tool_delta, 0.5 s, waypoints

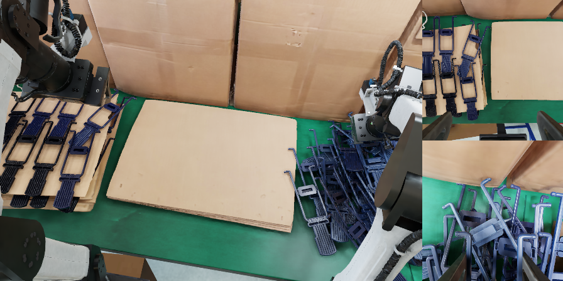R 396 651 513, 13 88 46, 99 -16 1, 55. L -239 428 429, 8 89 44, 99 -1 -17, 94. Camera 728, 0 80 60, 100 0 0

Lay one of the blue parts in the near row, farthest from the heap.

R523508455500500500490
